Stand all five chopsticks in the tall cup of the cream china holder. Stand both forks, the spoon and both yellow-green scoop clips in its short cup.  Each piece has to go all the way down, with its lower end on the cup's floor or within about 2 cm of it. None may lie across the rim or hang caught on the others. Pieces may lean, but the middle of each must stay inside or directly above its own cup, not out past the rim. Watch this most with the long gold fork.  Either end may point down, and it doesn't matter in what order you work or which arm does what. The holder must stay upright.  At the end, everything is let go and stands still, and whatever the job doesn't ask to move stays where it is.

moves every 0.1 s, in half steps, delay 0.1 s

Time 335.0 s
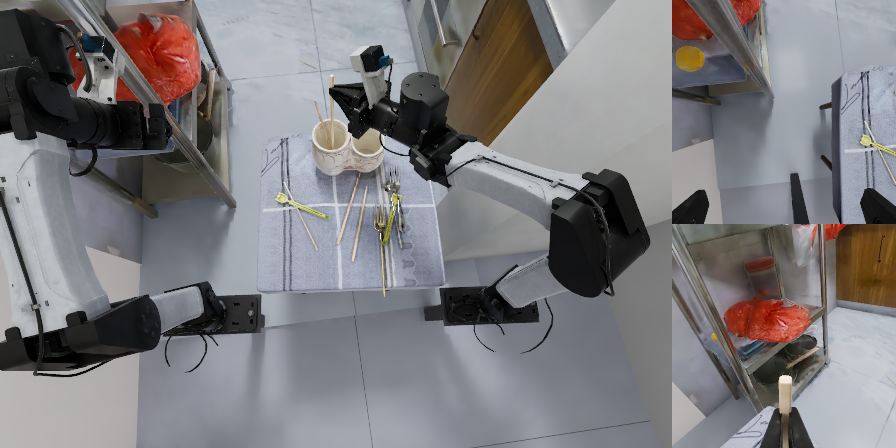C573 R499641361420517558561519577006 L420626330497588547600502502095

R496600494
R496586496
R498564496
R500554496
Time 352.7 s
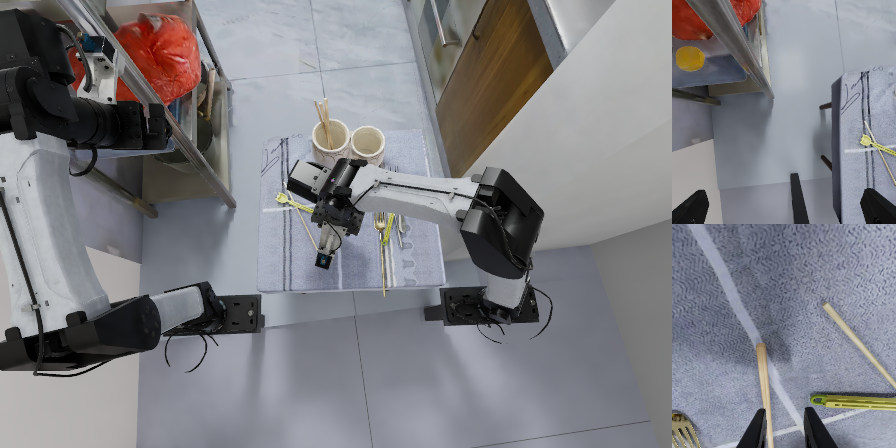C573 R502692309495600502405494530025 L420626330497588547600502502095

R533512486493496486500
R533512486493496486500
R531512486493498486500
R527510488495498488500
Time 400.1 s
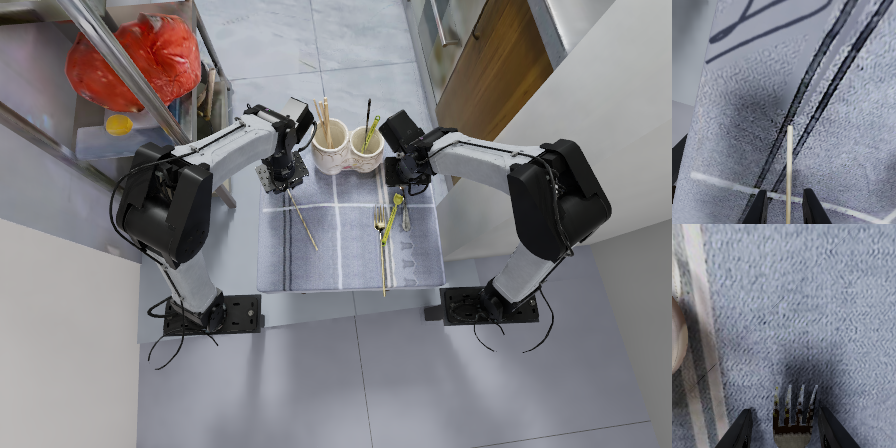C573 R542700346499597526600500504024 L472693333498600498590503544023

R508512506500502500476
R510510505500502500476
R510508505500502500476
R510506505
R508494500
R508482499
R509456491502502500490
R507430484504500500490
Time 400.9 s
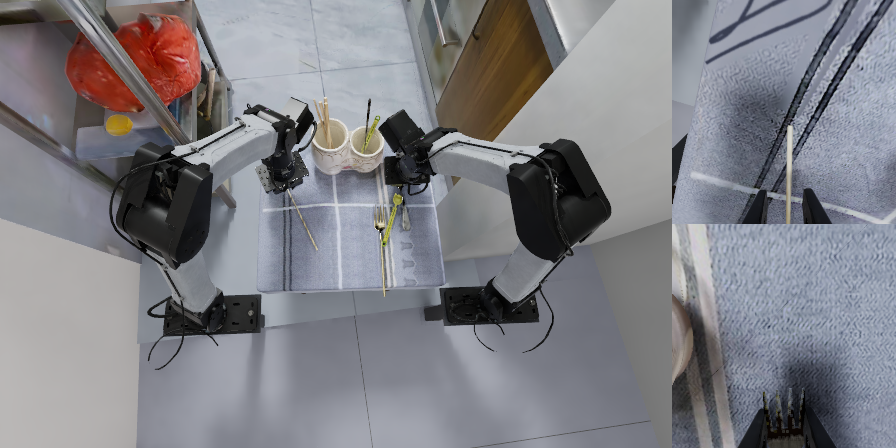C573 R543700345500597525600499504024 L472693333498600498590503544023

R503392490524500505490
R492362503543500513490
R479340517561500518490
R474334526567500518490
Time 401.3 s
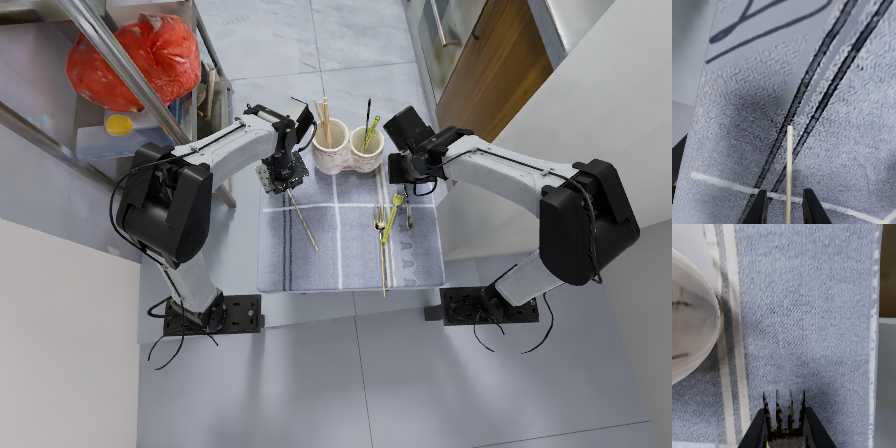C573 R542684343495592538600503506024 L472693333498600498590503544023

R469334542573502521490
R465334552577502521490
R460336560581502523490
R458332565583502523490
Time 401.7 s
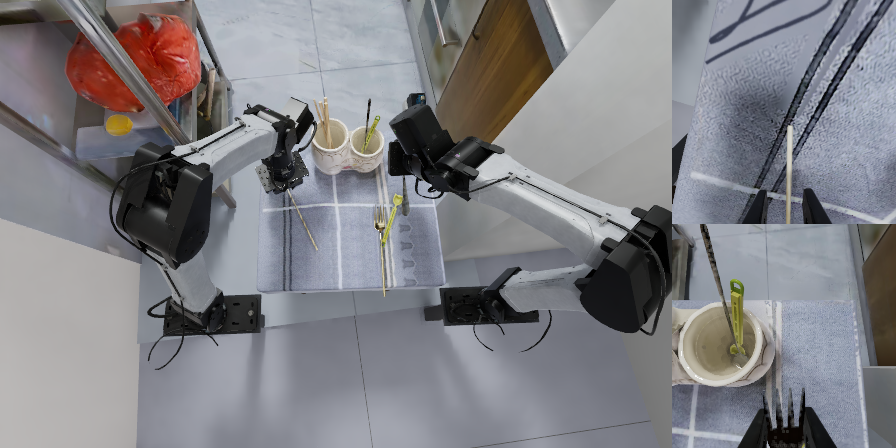C573 R535662347486574566599510511024 L472693333498600498590503544023

R453336573585502525490
R453334579586500527490
R455350577584500527490
R457364575581500525490
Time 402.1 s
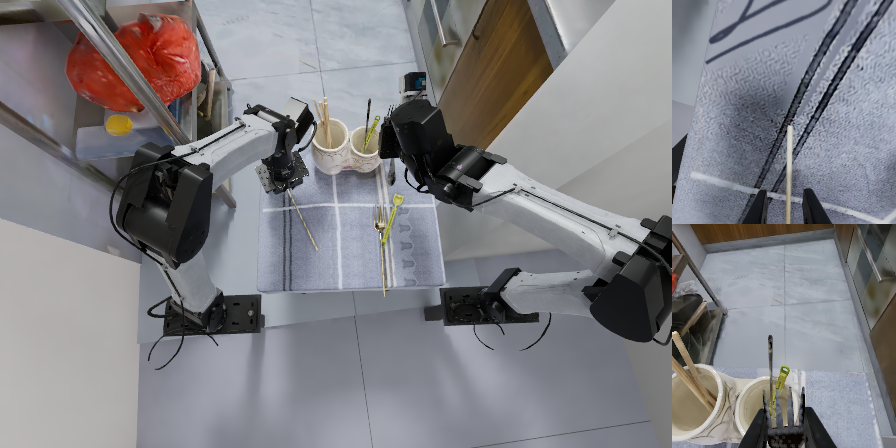C573 R528645357479546586598514517024 L472693333498600498590503544023

R462394568571500522490
R468416558561500520490
R481428545549500519490
R490430535543502519490
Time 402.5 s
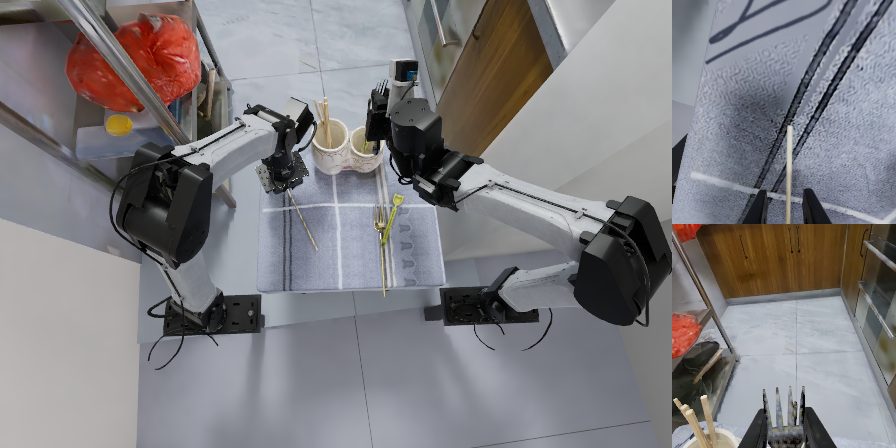C573 R521641365475523594596514522024 L472693333498600498590503544023

R497432522533502516490
R505440514525502514490
R509450509519502511490
R511458509515502509490
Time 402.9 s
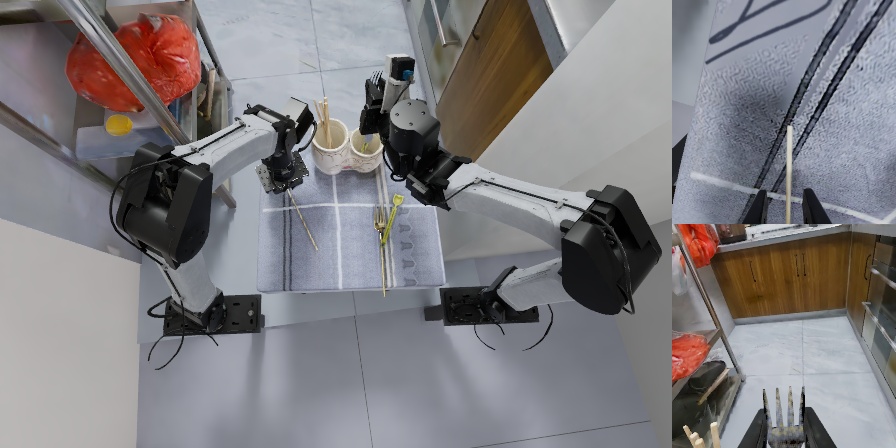C573 R520637367473514595596516524024 L472693333498600498590503544023

R512464507514502507490
R512464507512502507490
R508468504510502507490
R504476502508502506490
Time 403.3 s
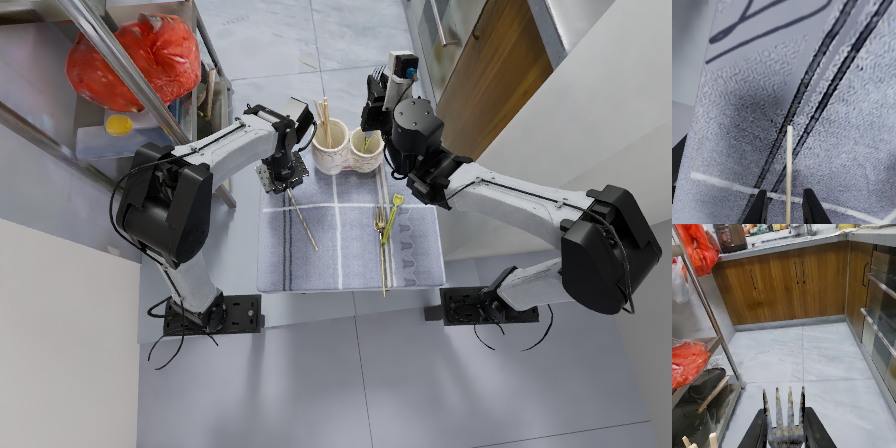C573 R521635368474511596596517524024 L472693333498600498590503544024

R502480500506500504490
R502486500
R502492498
R502494498
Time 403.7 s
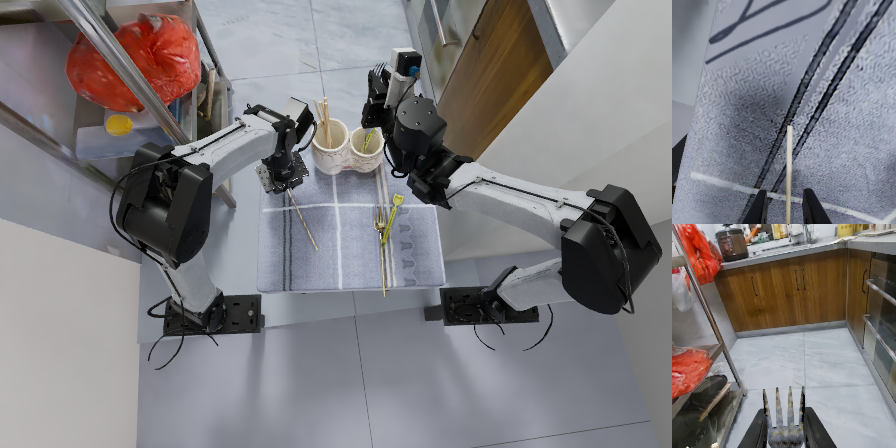C573 R521633368474508596595518524024 L472693333498600498590503544024

R502496498
R500496498
hold
hold
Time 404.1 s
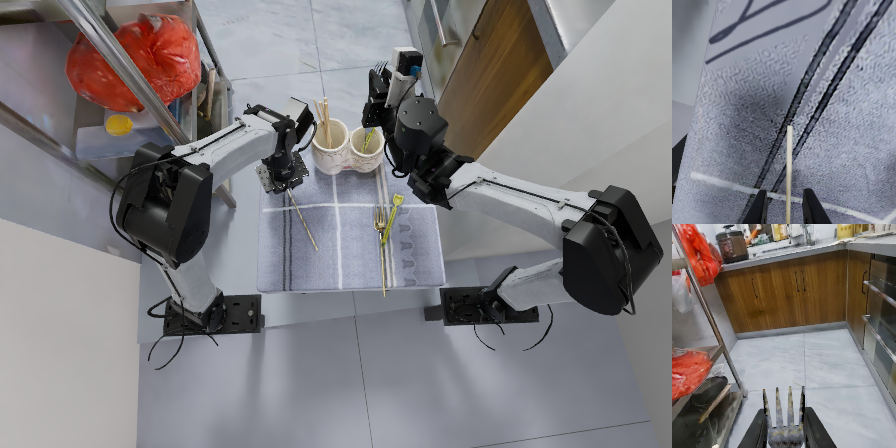C573 R521632368474507596595518524024 L472693333498600498590503544024

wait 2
R498520498
R498540496
R496568494
R492586496
R490572499
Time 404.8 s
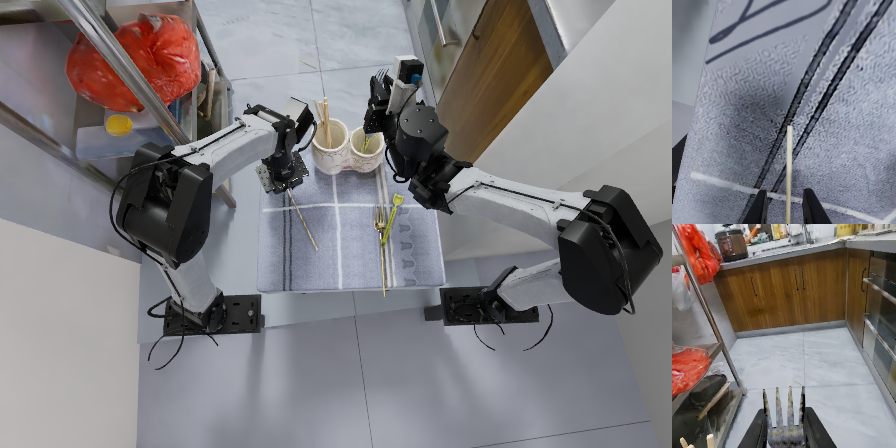C573 R522639367474508596595518524024 L472693333498600498590503544024

R492574500 L502512502502500498500
R490568497 L504524504504498496500
R490556497 L502526502
R490564497 L498530494
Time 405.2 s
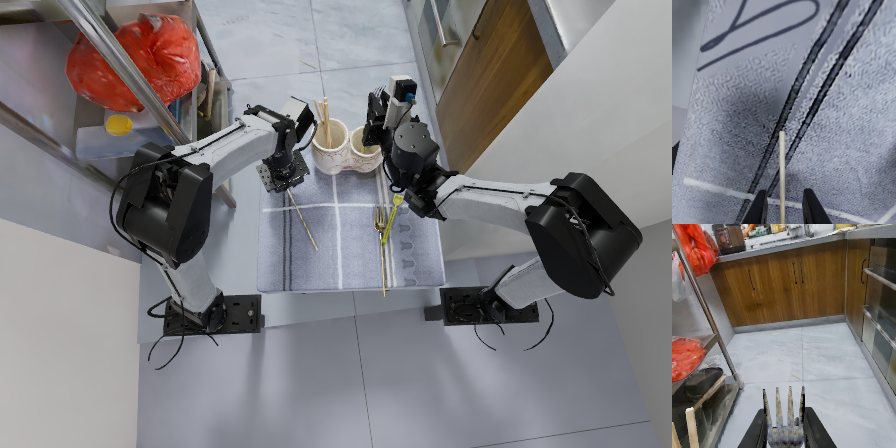C573 R522650367475509596596517523024 L473694334500600501590500544024

R488554495 L497528492
R490552495 L497528492
R490550493 L497526490
R490544493 L495524490
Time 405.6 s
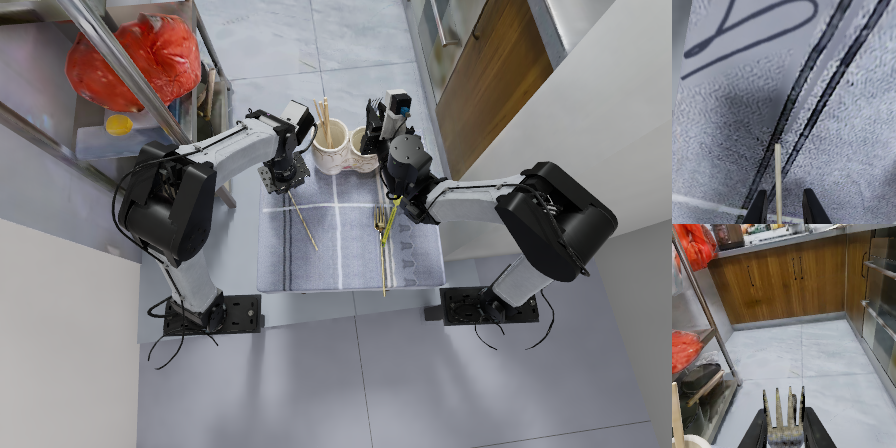C573 R522658367475508596596517524024 L473697335500600502590499544024

R490536493 L495520488
R490536495 L495520488
R492536494 L495520488
R494534496 L495518488
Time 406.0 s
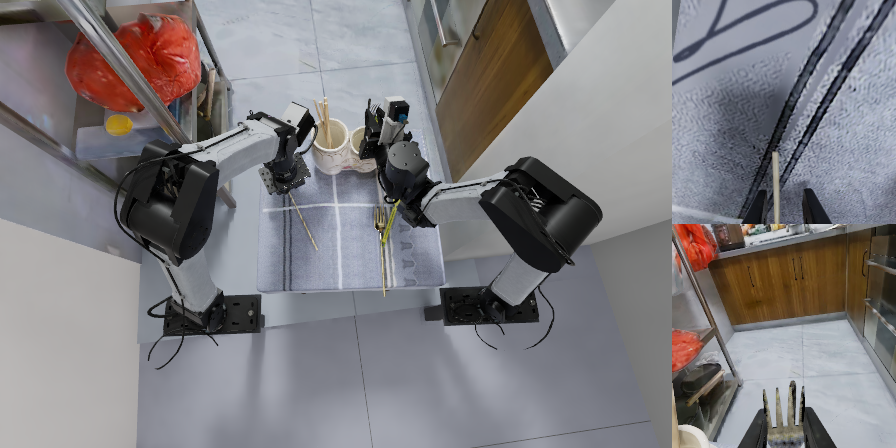C573 R521660367475507596595518524024 L473698335500600502590499544024

R494536494 L493520486
R492538494 L493520486
R494540494 L493520486
R494536494 L493518486
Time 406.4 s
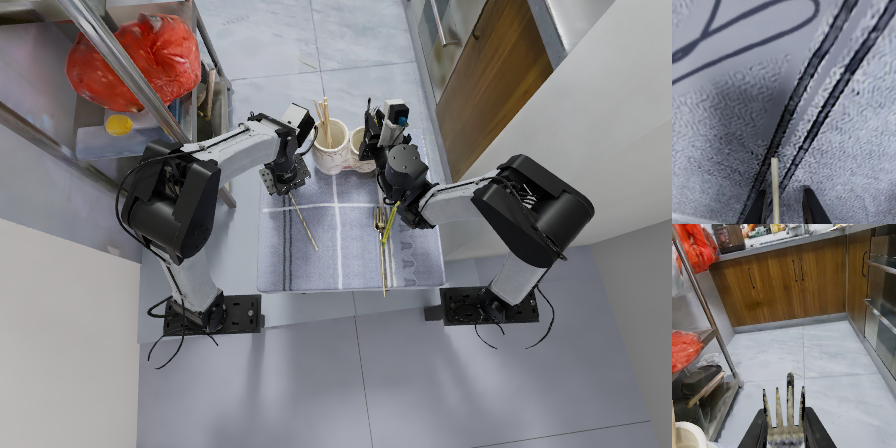C573 R521662366475506597595519524024 L473699335500600502590499544024

R494530494 L493514486
R494526496 L493512486
R494526496 L493512486
R494524496 L493512486
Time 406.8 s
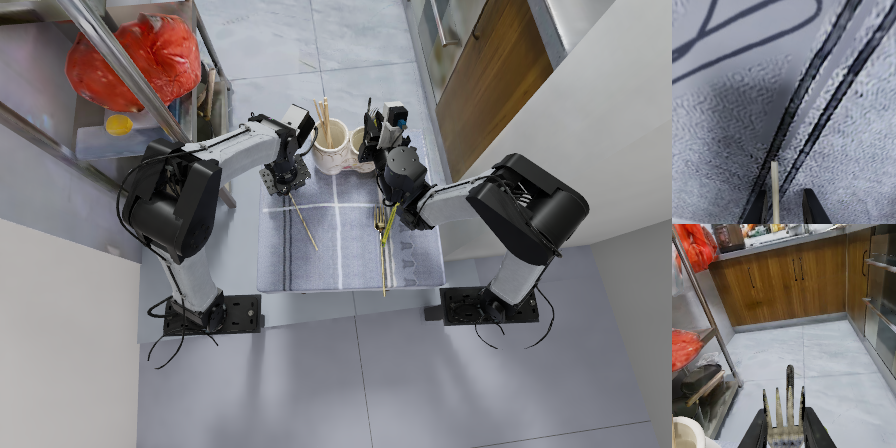C573 R521664366475506597595518524024 L473700335500600502590499544024

R498516498 L495510488
R500508498 L495508490
R500506498 L497508490
R500508498 L495508490
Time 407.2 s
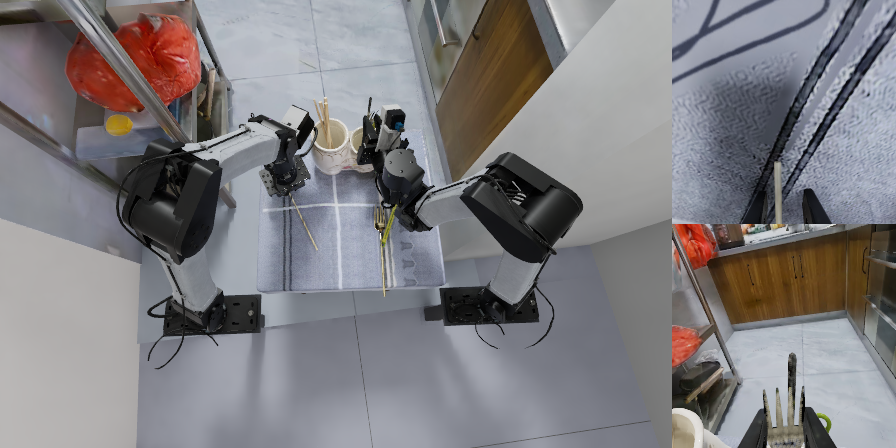C573 R521665366475506597595518524024 L473700335500600502589499545024

R498508500 L497508490
R500508500 L497508490
R498506500 L495508490
R498506500 L497508490
R498506500 L497508490
R500506500 L497508490
R498506500 L497508490
R498506500 L497508490
R498506500 L495508490
R500506500 L497508490
R500506500 L497508490
R500506500 L495508490
R500506500 L497508490
R500506500 L495508490
R500506500 L497508490
R500506500 L497508490
R500506500498500498514 L497510490496498502476
R500508500498502498513 L497514490496498502477
R502504492498500498511 L499512490496500500491
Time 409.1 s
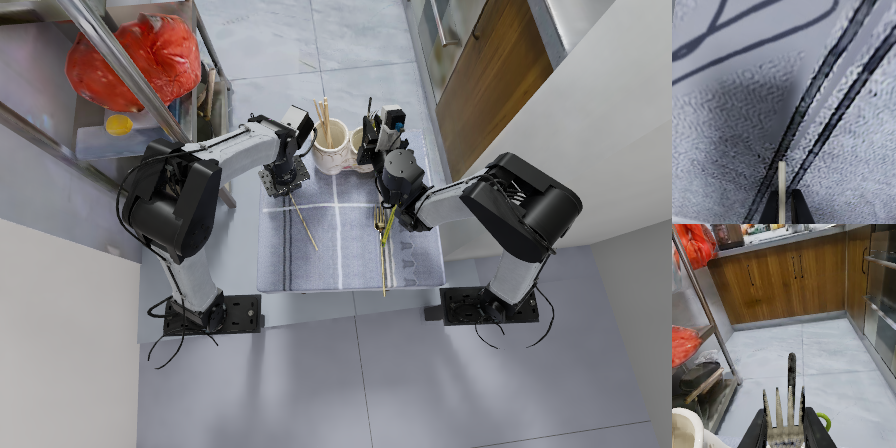C573 R521667366475509596596517523036 L472700334499600501589500545003

R503480484 L499508490
R512466471496498500500 L499508490
R523454457488496495500 L499506490
R548436467477494489500 L500492494
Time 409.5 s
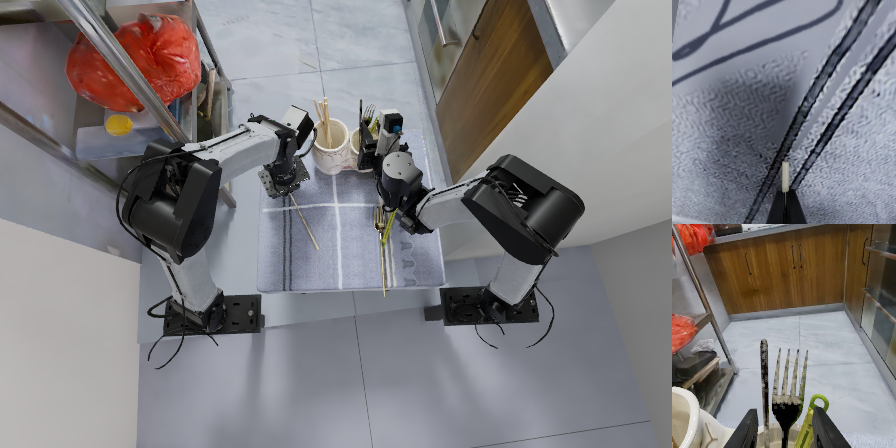C573 R522669362475516595596513523036 L472700334499600501589500545003

R569418486471494486500 L502480496
R600426508457492479500 L504452500502500500498
R623444528446490471500 L506426504506502502498
R616460531444486468500 L503388510526504506498
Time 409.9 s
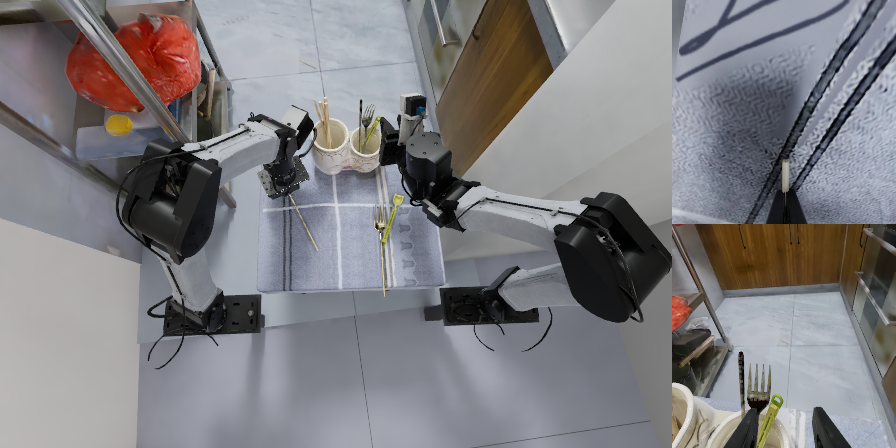C573 R537655363476534591597510521036 L472698333498600499589502545003

R601474520444480468500 L499356512543508511498
R574488503452476473500 L493328512557510516498
R558484496459476477500 L489320511565510522498
R538484494473480484500 L489320517566508526498
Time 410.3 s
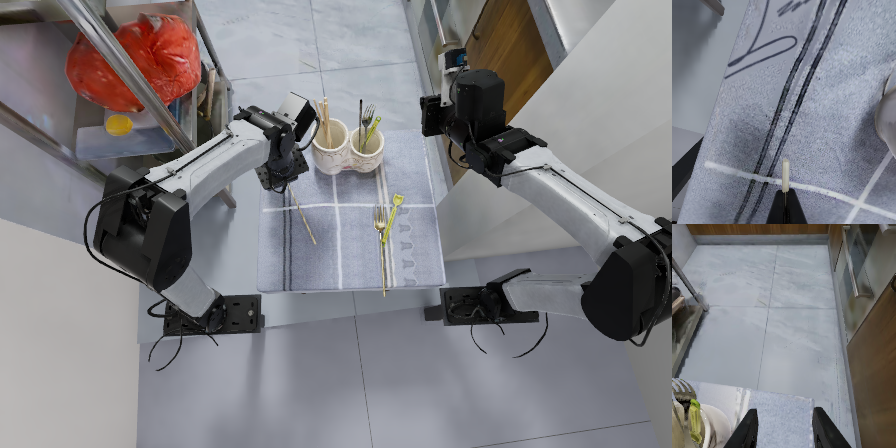C573 R553652368480560578597504523036 L472677335494597523591496541003

R524480498483484489500 L492318528568506526498
R512478499494486494500 L506316538570506526498
R504470504504490496500 L513314543573506525498
R501462510512494501500 L529316548572506527498
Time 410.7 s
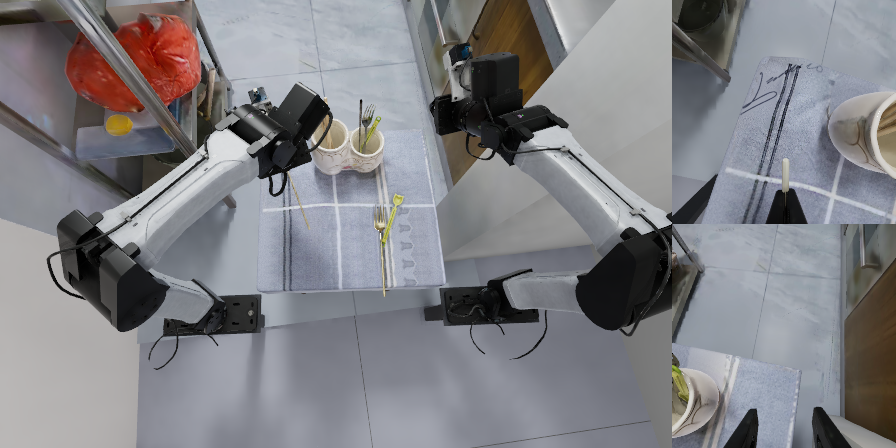C573 R556655366479571567596502528036 L475653339486584553594495533003

R499456516516496503500 L539320553575504525498
R499452520518496503500 L552326563574506527498
R501450522518496503500 L564340574574504527498
R501452522518498503500 L569364580572504527498
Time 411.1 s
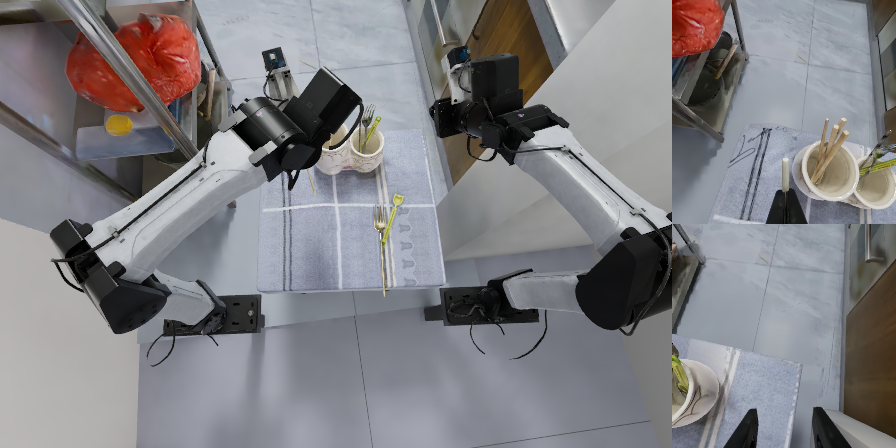C573 R556655365479572566596501529036 L484630347481560578596496526003

R499458518516500503500 L567376578571504522498
R497470512512500503500 L554396567563504516498
R500478506508500502500 L542410561557504512498
R500484502506500502500 L527436544546502507498
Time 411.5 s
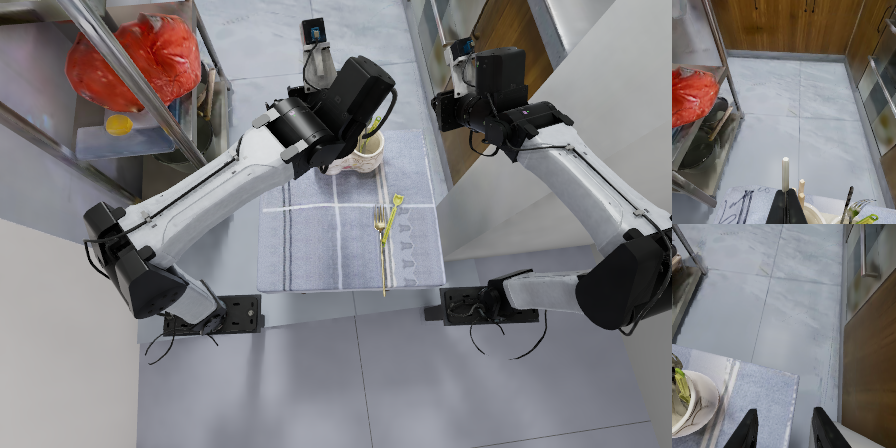C573 R556651368478568570595501530036 L493620358480534592598501521003

R500490500 L522452533536502504498
L517456519526502500498
L511458511520500495498
R500506498 L506462504514500495498
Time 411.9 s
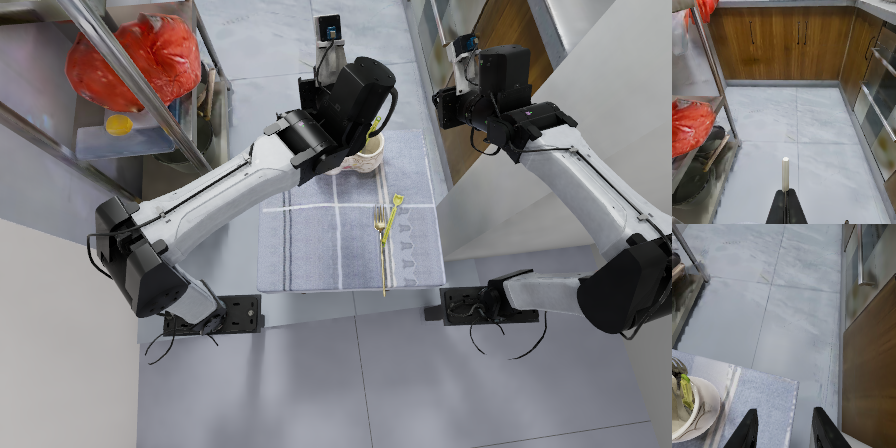C573 R556649368477566572595501530036 L495617362481523595598502519003

R500506500 L504472502512500495498
R500506498 L504476500508500497498
R500506498 L504478500508500497498
R500506500 L502478500506500496498
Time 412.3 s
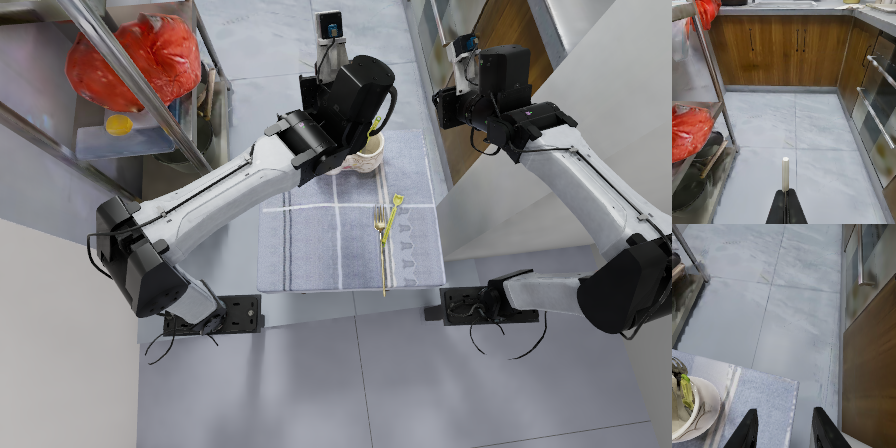C573 R556649368477566572595501530036 L496616362480521596598502520003

R500506498 L502482498506500496498
R500506500 L502486498
R502506500 L500490498
R502506500 L498494498
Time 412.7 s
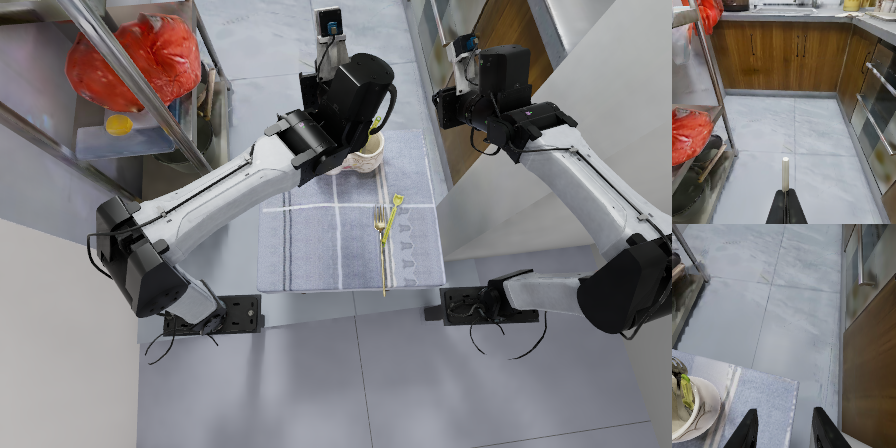C573 R556649368477566572595501530036 L496615363480519596598500520003

R500504498 L498496498
R500506498 L498496498
R500504498 L498496498
R500504498 L498496498
R500504498 L498496498
R500504498 L498496498
R500504498 L498496498
R500504498 L498496498
R500504498
R500504498
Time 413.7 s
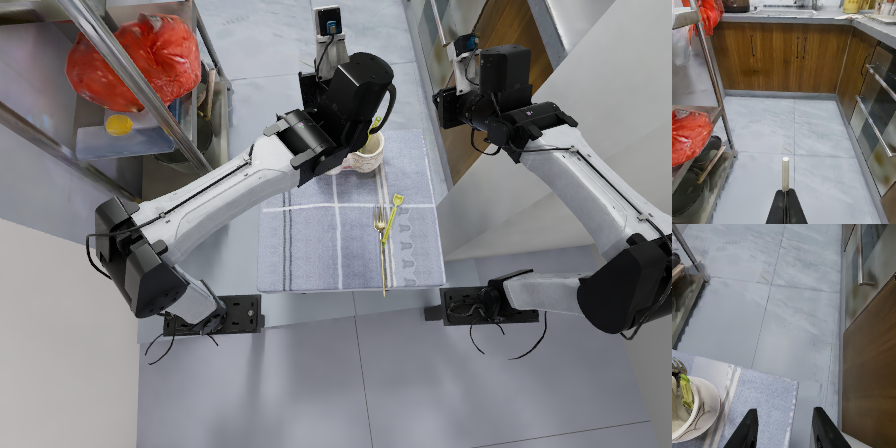C573 R556649368477566572595501530036 L495614362480518596598499520003

R500504498
R500504500
R500504500
hold
L502520500
L504540500498500500498
L504568500
L506588500
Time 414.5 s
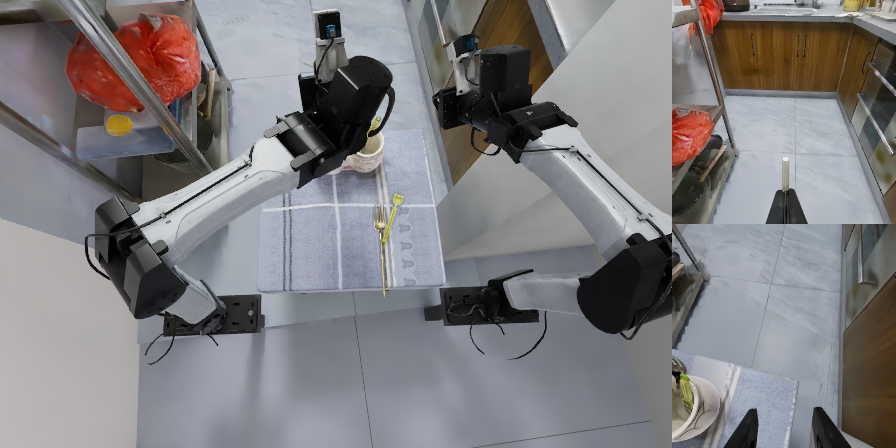C573 R556649368477566571595501530036 L495618362480520596598502520003

L506594500
L510590501504498492498
L512586501505498490498
L514590501506498492498
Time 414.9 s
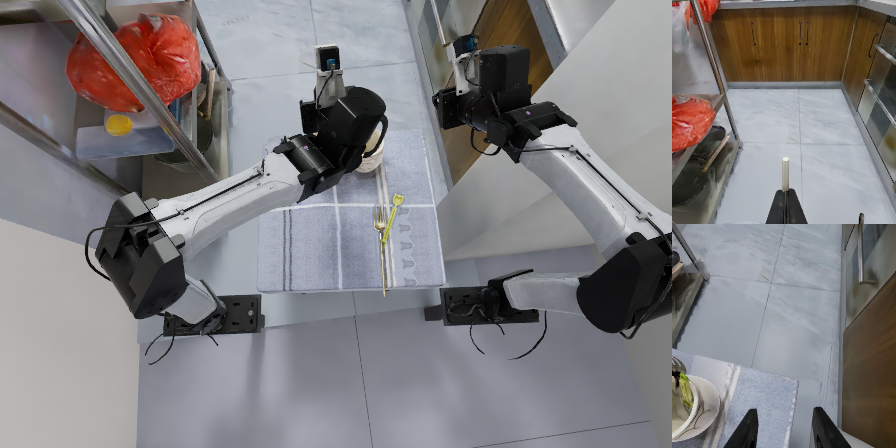C573 R556649368477566571595501530036 L494632361480521596598503520003

L514602503504498494498
L512610503
L512592503504500494498
L510572503504500494498
